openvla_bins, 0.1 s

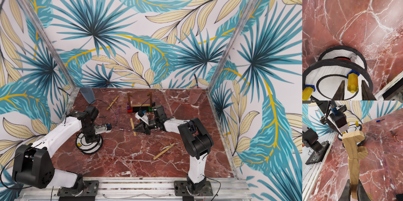R -98 177 870, -95 29 12, -4 -50 86, 11. L -332 228 837, -3 61 79, 43 72 -55, 26. Camera 911, 2 -63 -78

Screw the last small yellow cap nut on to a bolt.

128 128 128 128 128 128 0 128 128 128 128 106 100 71
